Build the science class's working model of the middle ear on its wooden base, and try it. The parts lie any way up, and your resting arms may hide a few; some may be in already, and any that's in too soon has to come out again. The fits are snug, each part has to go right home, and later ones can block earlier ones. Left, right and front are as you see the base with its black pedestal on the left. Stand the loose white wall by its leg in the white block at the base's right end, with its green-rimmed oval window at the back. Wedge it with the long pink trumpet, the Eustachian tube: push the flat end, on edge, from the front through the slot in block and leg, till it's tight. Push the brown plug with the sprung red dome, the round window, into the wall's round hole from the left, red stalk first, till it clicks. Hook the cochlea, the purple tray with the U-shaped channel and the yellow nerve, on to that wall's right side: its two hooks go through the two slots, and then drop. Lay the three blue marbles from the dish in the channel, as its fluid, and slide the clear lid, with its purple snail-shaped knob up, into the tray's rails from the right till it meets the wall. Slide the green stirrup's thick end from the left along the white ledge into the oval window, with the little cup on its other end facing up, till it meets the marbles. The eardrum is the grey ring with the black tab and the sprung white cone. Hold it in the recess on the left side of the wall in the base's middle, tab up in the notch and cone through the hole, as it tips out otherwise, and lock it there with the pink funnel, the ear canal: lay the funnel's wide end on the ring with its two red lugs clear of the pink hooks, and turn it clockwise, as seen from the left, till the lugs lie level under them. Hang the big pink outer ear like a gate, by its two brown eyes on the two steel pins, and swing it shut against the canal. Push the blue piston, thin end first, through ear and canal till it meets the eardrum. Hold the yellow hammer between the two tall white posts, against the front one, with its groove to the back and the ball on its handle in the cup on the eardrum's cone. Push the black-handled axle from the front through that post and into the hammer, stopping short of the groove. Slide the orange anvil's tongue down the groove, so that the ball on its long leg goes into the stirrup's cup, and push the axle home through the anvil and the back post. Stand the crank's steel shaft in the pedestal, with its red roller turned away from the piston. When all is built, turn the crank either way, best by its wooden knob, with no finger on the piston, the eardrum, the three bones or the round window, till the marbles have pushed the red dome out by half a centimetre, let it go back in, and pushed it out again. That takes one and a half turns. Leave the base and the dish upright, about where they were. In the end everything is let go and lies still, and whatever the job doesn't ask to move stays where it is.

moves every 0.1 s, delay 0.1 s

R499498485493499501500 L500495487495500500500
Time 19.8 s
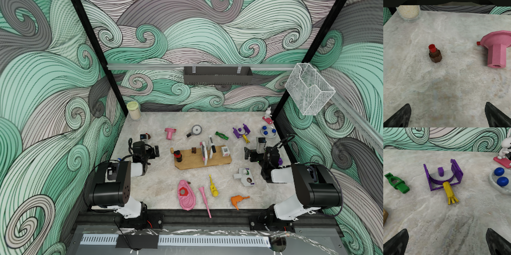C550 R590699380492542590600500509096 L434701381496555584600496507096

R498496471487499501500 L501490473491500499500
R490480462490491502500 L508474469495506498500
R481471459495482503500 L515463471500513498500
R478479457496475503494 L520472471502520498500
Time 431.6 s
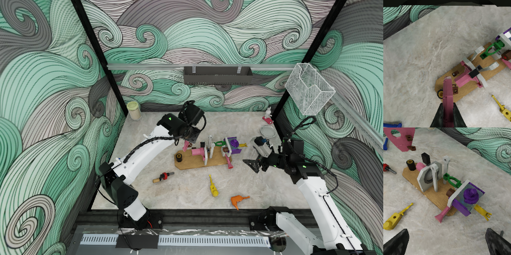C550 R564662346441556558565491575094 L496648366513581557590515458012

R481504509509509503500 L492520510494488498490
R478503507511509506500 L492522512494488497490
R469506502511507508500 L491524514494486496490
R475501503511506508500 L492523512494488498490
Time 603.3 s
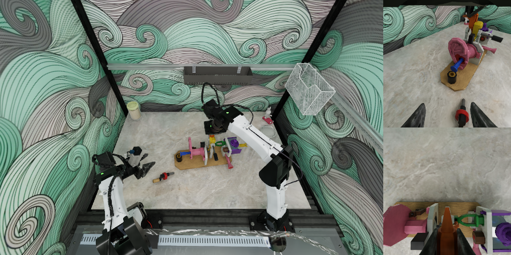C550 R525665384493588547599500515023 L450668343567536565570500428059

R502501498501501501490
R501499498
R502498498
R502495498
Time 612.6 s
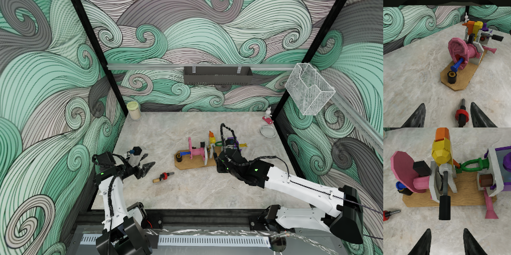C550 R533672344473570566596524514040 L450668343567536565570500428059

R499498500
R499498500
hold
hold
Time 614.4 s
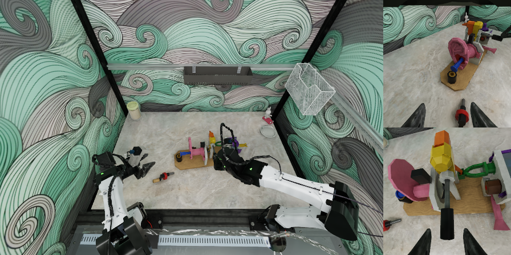C550 R530676350472567569595527512040 L450668343567536565570500428059

R495513507498497498500
R496511505498497498500
R496509504498498499500
R497508502498498499500
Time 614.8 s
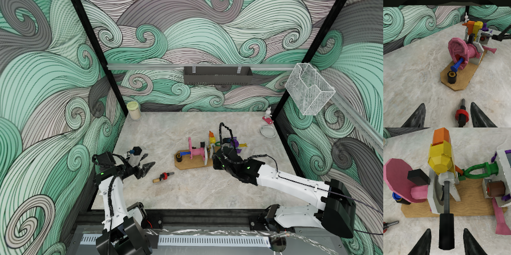C550 R530677351472567569596527513040 L450668343567536565570500428059

R498507502498498499500
R498508501498498498500
R499508501498498498500
R499507500498498498500
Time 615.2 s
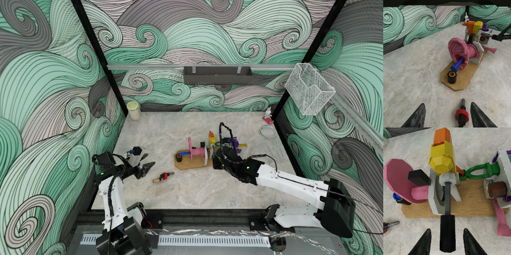C550 R529678352472567569596527513040 L450668343567536565570500428059

R499504500
hold
hold
hold
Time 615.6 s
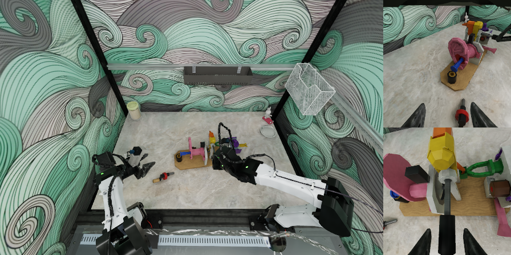C550 R529679351472569567596526514040 L450668343567536565570500428059

hold
hold
R500499501500500500460
R500499501500500500460
R500499500500500500483
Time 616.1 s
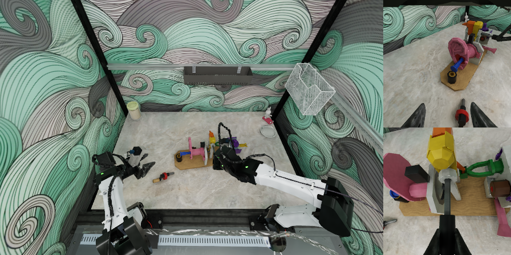C550 R529679352472569567596525514017 L450668343567536565570500428059

R500499500500500501483
R500499500500500501483
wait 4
R500499502
R499500504
R499499505501500500490
R499499507502501500490
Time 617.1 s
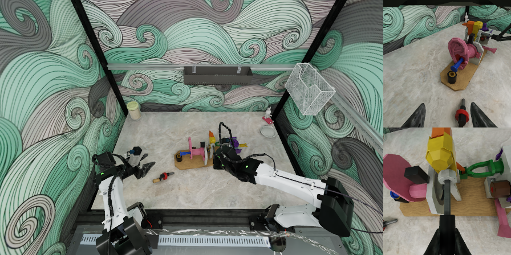C550 R529679352471569567595526514017 L450668343567536565570500428059

R499498508
R499498510503501500490
R499498508
R499498506
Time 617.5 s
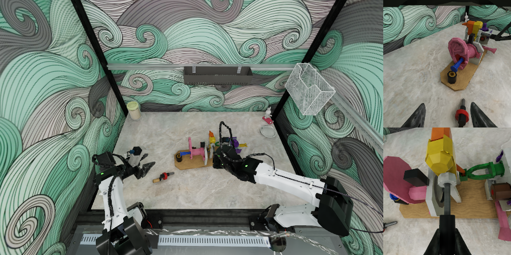C550 R529679354471568567595526514017 L450668343567536565570500428059

R499497505
R499497504
R500497504
R500497503
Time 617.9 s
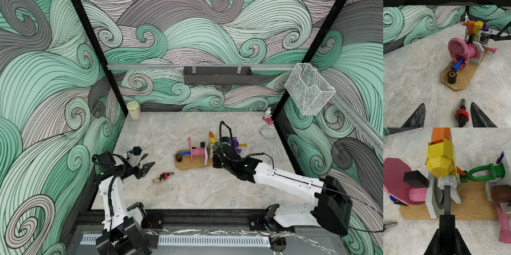C550 R529680354471568568595526514017 L450668343567536565570500428059

R500497502
R500497502
R500497502
R500497502
R500497501
R500497501
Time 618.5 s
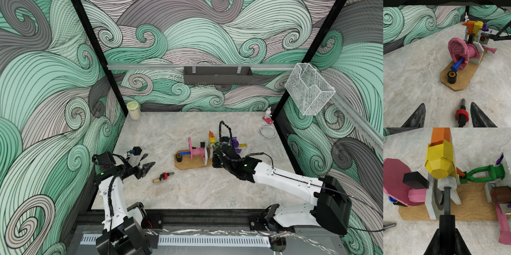C550 R529680355472568568596526514017 L450668343567536565570500428059

R500497501
R500497501
R500498501
R500498501
R500498501
R499497505
R498497509
R498497513
R498497514
R498497510
R498497510
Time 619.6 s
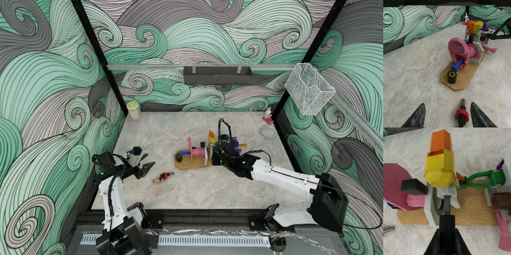C550 R528679358473568568596525514017 L450668343567536565570500428059

R498497510
R498497511
R498497511
R498497511
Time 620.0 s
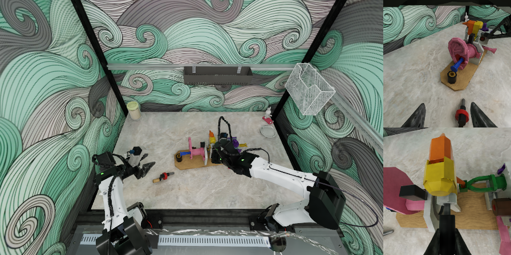C550 R528679360473568568596524514017 L450668343567536565570500428059

R498497511502501503490
R498497510502501503490
R498497508502501502490
R499497508502501502490
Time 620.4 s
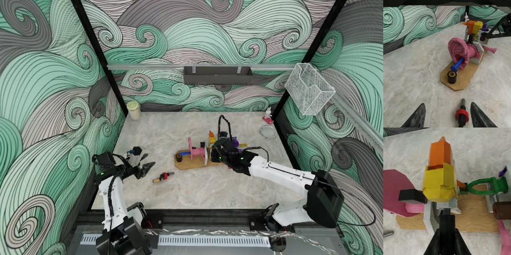C550 R528679361472569567596525514017 L450668343567536565570500428059

R499497507502501502490
R499497506502501502490
R499497506502501502490
R499497505502501502490
R499497505
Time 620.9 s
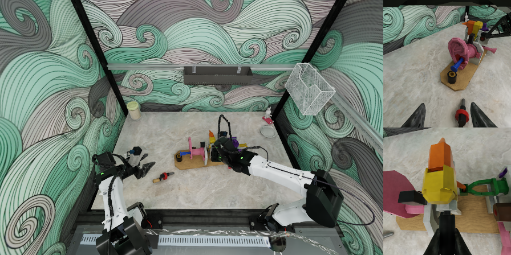C550 R528679362472569567596525514017 L450668343567536565570500428059

R499497505
R499497504
R499497504
R499497504
R499497503
R499497503
R499497503
R499497503
R499497503
R499497503
R499497502
R500498502
R500498502
R500497502
R499497502
R499497503503501501490
R498496504504501502490
R498496504504501502490
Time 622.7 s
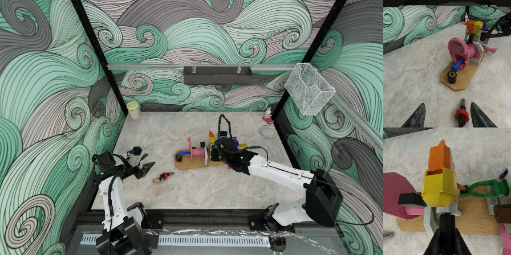C550 R528679363472568568596526514018 L450668343567536565570500428059

R498496503503501502490
R499497503503501501490
R499497503503501501490
R499497502
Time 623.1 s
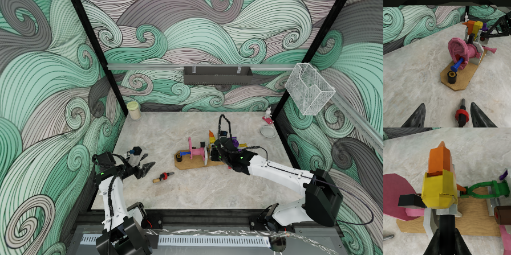C550 R528679363472568568596526514018 L450668343567536565570500428059

R499497502
R499497502
R499497502
R499497502
R499497502
R499497502
R499497502
R499497502
R499498501501500501490
R500500500500500500490
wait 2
R500500500500500500528
R500500500500500500528
R500502498499500499522
R500513486493496496500
R501520482490495494500
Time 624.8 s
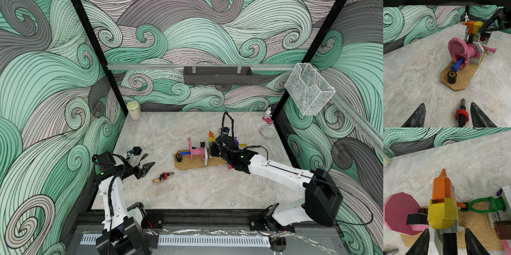C550 R528674368472559576595530512044 L450668343567536565570500428059

R502521482490496494500
R503520483491496494500
R504518485492497494500
R505516488493498495500
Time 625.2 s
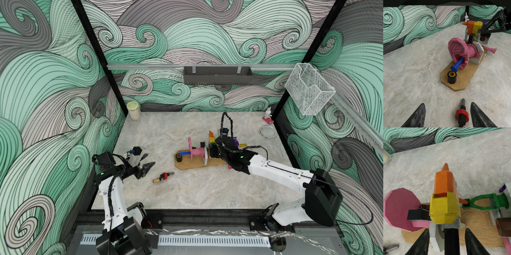C550 R527675366471562573595529513044 L450668343567536565570500428059

R506513491494499496500
R505509494496500497500
R504506496498500498500
R503503498
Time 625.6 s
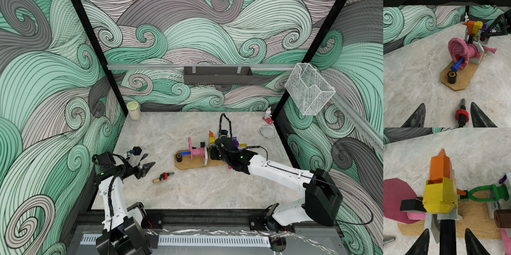C550 R528679364472567569596526513044 L450668343567536565570500428059

hold
hold
hold
hold
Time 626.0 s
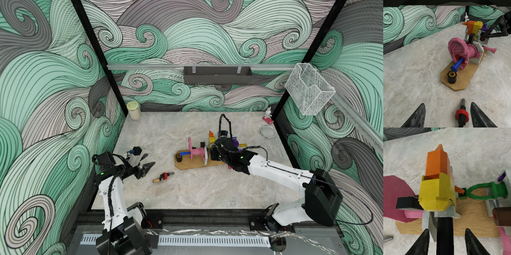C550 R528680364473567569596526513044 L450668343567536565570500428059

R500498501
R500497501
R500497501
R503491493
R506485485500500500500
R509477479
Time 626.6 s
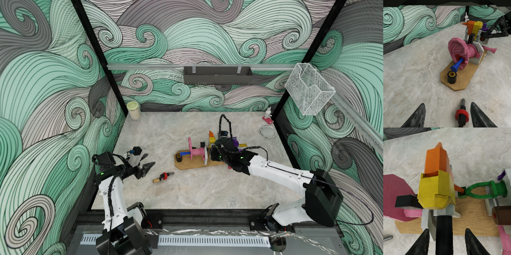C550 R528679363472567568596526513044 L450668343567536565570500428059

R511473477
R505479484500496494500
R496483491499490489500
R485483496500484486500
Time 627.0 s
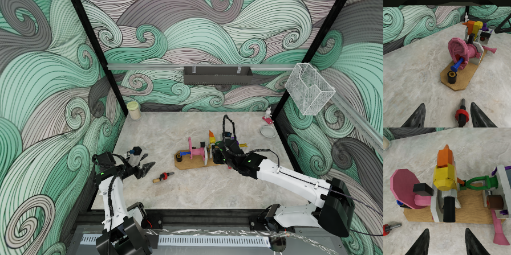C550 R530672356470567568595525517044 L450668343567536565570500428059

R476484497500479485500
R471490494500476485500
R470494491500475485500
R470497488500475486500
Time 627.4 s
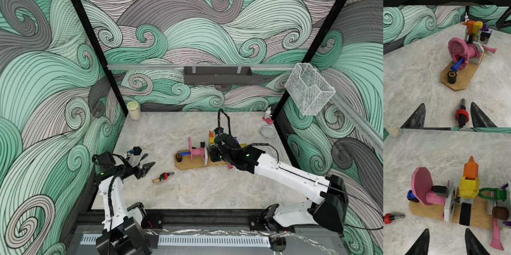C550 R522666355465570562592513537044 L450668343567536565570500428059

R469497487501474487500
R469500486501474487500
R469503484501474488500
R469506483501474488500
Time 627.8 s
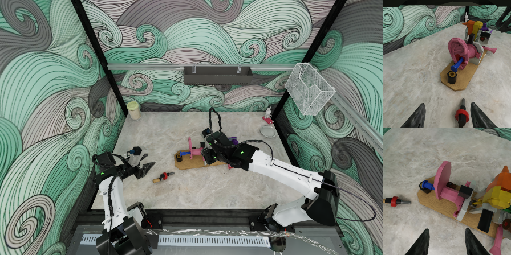C550 R512665351459574554581502559044 L450668343567536565570500428059

R470509481501474489500
R470511481502473489494
R470512481502473490494
R470513481502473490495
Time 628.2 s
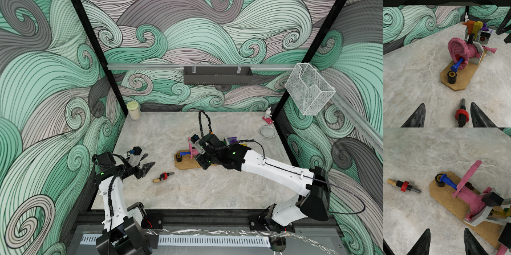C550 R504668345455577544563493577039 L450668343567536565570500428059

R470514482503473491500
R470517482503472492500
R470518483503472493500
R469519485503471494500
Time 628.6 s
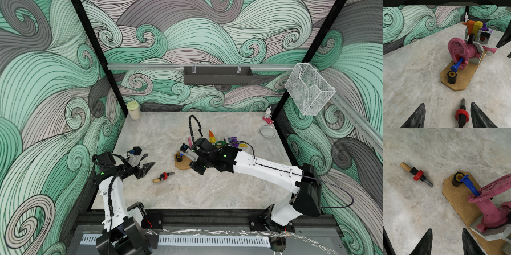C550 R497674339453581534541486590037 L450668343567536565570500428059

R468518487504471496500
R467518489504470497500
R467519491504470498500
R467521495504470499500
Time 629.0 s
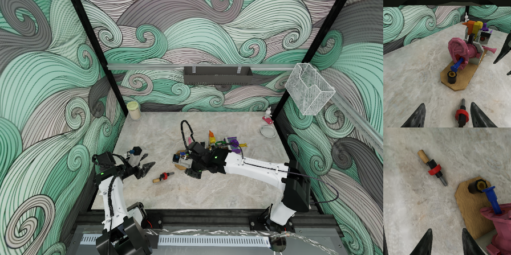C550 R490682335451584523514482597037 L450668343567536565570500428059

R468523499504470500500
R470525504504471501500
R472526509504472502500
R479517509503480503500
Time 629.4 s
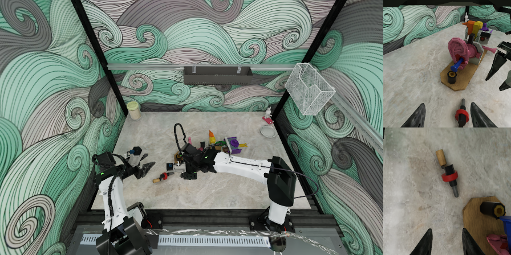C550 R483691335449585511487479597037 L450668343567536565570500428059

R483514512502484504500
R484511512502486504500
R483512513501487504500
R486514513500488503500
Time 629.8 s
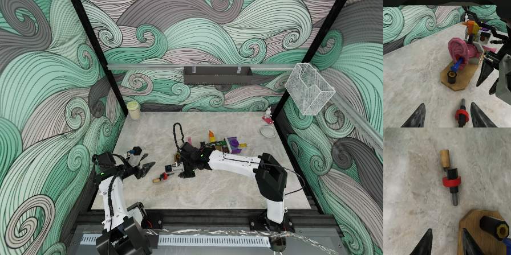C550 R480695338447584508476477594037 L450668343567536565570500428059

R489514510500490503500
R490510508499491503500
R491508507499493503500
R491508507499493503500
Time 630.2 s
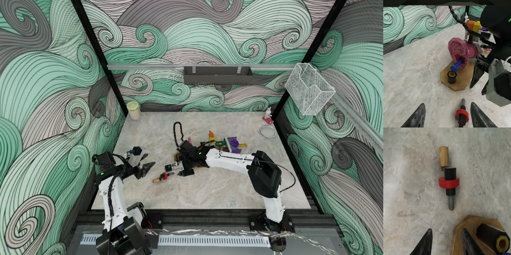C550 R479699341446584504469475592037 L450668343567536565570500428059

R492509507498494503500
R492510508498494502500
R492508506498495502500
R493506504498496502500
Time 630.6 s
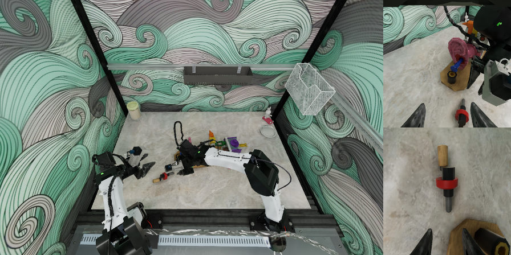C550 R478701343445583503466474590037 L450668343567536565570500428059

R495504501498497502500
R495503501497498502500
R496504501497498501500
R496504501497498501500
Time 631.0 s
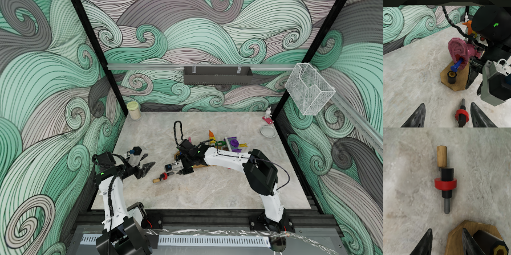C550 R477701343444583502465474590037 L450668343567536565570500428059

R497504501
R499503500
hold
hold
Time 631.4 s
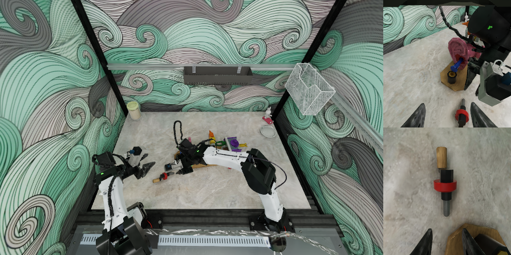C550 R476702343443582500464475590037 L450668343567536565570500428059

hold
hold
R502502500
R501502500
R501502500
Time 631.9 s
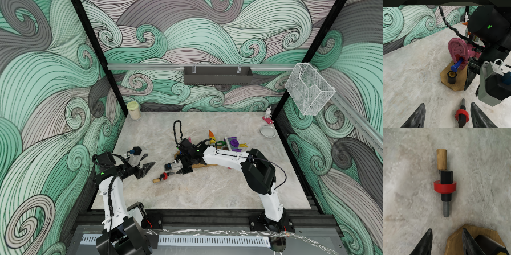C550 R476701343443582499464475590037 L450668343567536565570500428059

hold
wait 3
R494508499
R489515498
R488514498
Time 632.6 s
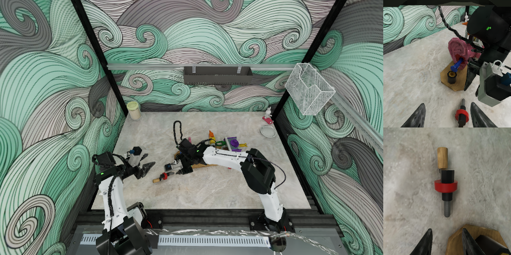C550 R476703343443582499463476590037 L450668343567536565570500428059

R487514500500500501500
R485509499
R483507500501500503500
R486504499501501503500
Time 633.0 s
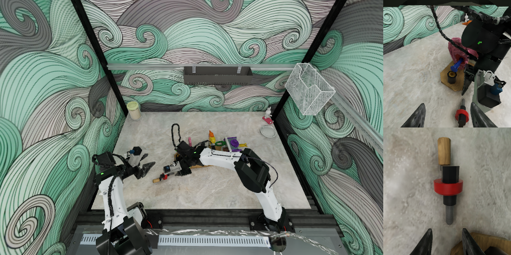C550 R474709344445583497463478590037 L450668343567536565570500428059

R488504499
R489503500
R488505500
R488506500
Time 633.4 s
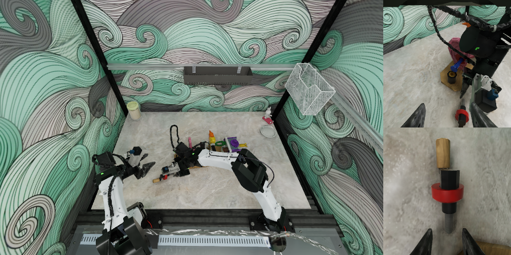C550 R472711344444583497463478590037 L450668343567536565570500428059

R488506499
R489504499
R491501500
R493499500
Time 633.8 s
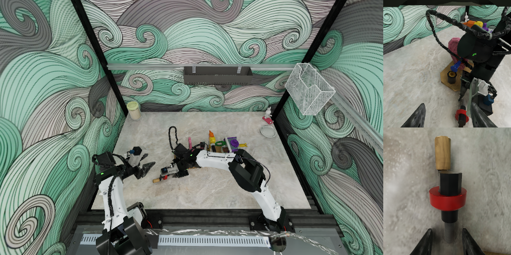C550 R470713343444583497463478590037 L450668343567536565570500428059

R494499500
R494499500
R495500500
R497500500
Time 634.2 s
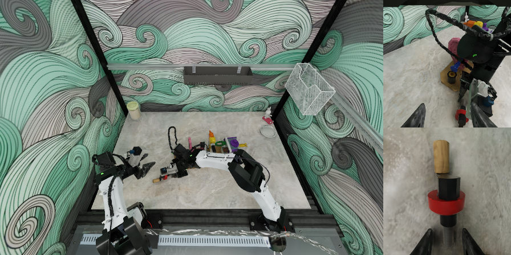C550 R469713343443582498463477590037 L450668343567536565570500428059

hold
hold
hold
hold
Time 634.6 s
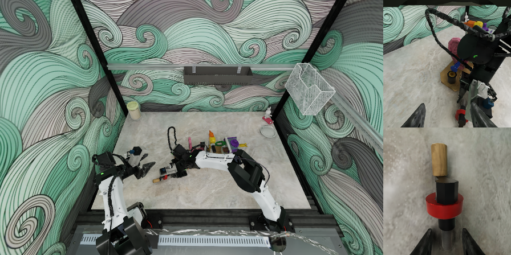C550 R469713343443582499464476590037 L450668343567536565570500428059

hold
R501501500499499500462
R501500500499499500462
R501500500499499500486
R500500499500499500489
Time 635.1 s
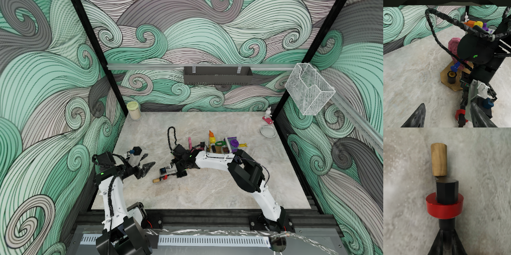C550 R469713343443582499464476590011 L450668343567536565570500428059

R500500499500499500489
R500500499500499500489
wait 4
R500491499
R501482498
R500474499
R499466500
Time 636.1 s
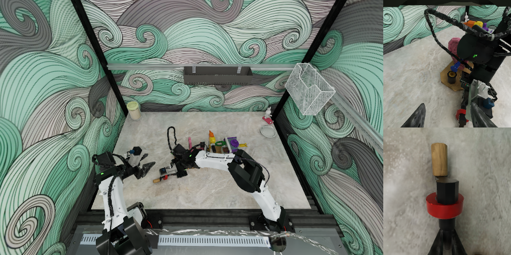C550 R469713343444583498463478590011 L450668343567536565570500428059

R504455505501501504490 L503497502499503504500
R511447509502502507490 L507495505499505509500
R511449507502501507490 L506494506499505510500
R509435516505503516490 L509483508500507513500
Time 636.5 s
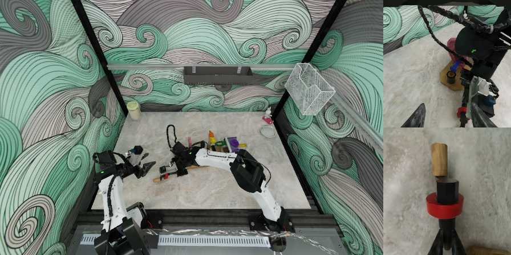C550 R471706344445583497464479591011 L452666343568539562566503425059

R507428521507504522490 L511475510500508516500
R507430522508504526490 L518459512503511519500
R504430525509505528490 L520452512504511519500
R501437521509504526490 L518457509504508517500
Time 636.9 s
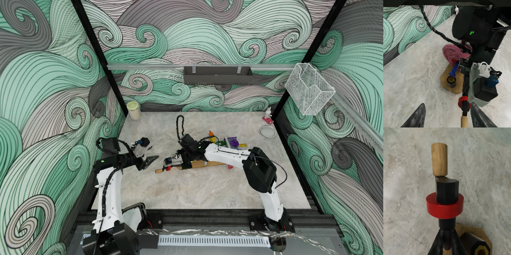C550 R475694351433574504472470591011 L458653347569547555555516418059

R500444516508503524490 L515463506503506515500
R499449512507502521490 L513471503502504513500
R500451510507502520490 L513470502503504512500
R501450510508502520490 L514468502505505512500
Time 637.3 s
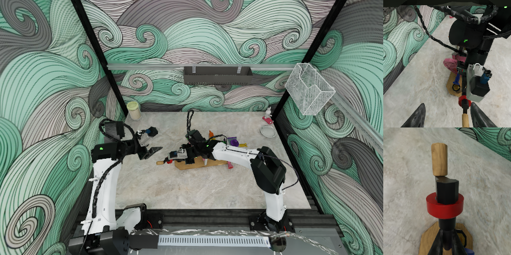C550 R477688354424565508479464591011 L463641349567552553546527415059

R503449510508502520490 L515467501506505511500
R504446510509502521490 L516466500508504512494
R504444510510502522490 L516467499509504512494
R505444509510502522490 L516467499510503512500
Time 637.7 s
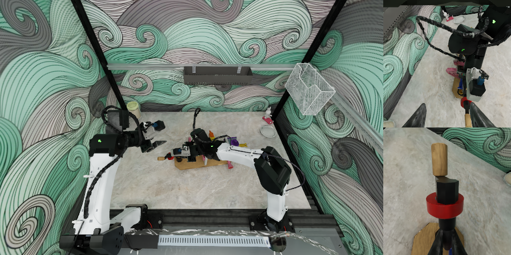C550 R478683358417555512486459590011 L471627348566554552534540415054

R508442508512501524490 L521473498511505511500
R513439508513501526490 L526479495512507510500
R513441506512501525490 L523487496511506508500
R514443504512501523490 L517506501508503506500
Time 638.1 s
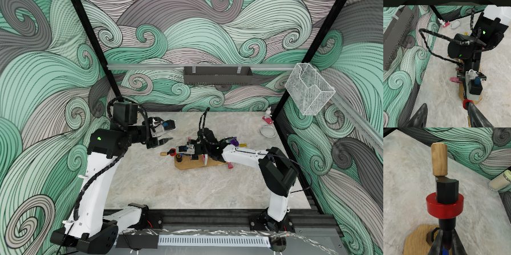C550 R482677360410541516494453588011 L480619345567555550521551416054

R514444502513500522490 L512522505506502505500
R515448499512500521490 L511531506505502504500
R519453498512501519490 L508532506504501503500
R520457496511501518490 L505526507505500502500
